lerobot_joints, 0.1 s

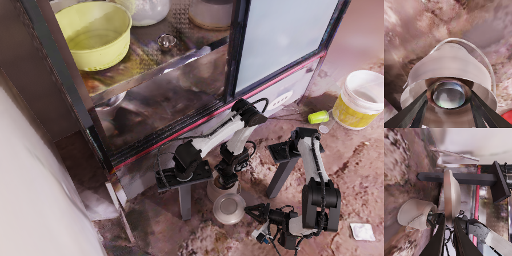R joints 158 168 67 -29 71 41, -135 -2 280, 55 80 -24, 14 20 97, 15. L joints -69 168 54 24 0 8, 86 8 137, 1 -1 -100, -97 -23 0, 70. Camera -484 321 1423, 57 -15 -81, -25 -97 0
{"right_j1.pos": 157.9, "right_j2.pos": 167.8, "right_j3.pos": 67.4, "right_j4.pos": -29.5, "right_j5.pos": 71.5, "right_j6.pos": 41.3, "right_grip.pos": 16, "left_j1.pos": -68.7, "left_j2.pos": 167.9, "left_j3.pos": 54.4, "left_j4.pos": 24.3, "left_j5.pos": -0.1, "left_j6.pos": 8.0, "left_grip.pos": 74}

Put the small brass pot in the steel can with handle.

{"right_j1.pos": 157.9, "right_j2.pos": 167.8, "right_j3.pos": 67.4, "right_j4.pos": -29.5, "right_j5.pos": 71.5, "right_j6.pos": 41.3, "right_grip.pos": 11, "left_j1.pos": -68.4, "left_j2.pos": 170.3, "left_j3.pos": 56.5, "left_j4.pos": 24.7, "left_j5.pos": -0.2, "left_j6.pos": 7.3, "left_grip.pos": 68}
